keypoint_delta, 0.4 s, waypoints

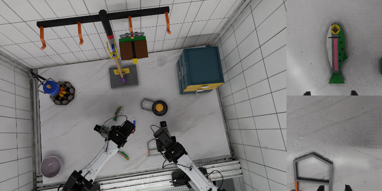R 112 1081 -43, -11 98 17, 98 8 18, 24. L -177 1104 -7, -37 92 16, 44 2 90, 41. Camera 1164, 0 98 19, 100 0 0

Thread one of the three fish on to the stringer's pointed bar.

R485498480533509459525501453 L495496505488493512484493503
